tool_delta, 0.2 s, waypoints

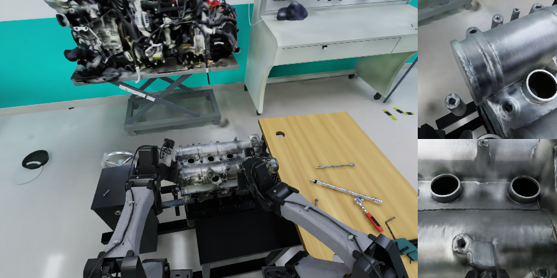R 130 674 444, -11 59 80, 99 -2 15, 16. L -152 656 467, 26 63 73, 95 -2 -32, 28. Camera 871, -1 74 68, 100 2 0

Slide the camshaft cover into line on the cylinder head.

R503495501505505500484 L496495496506496496472
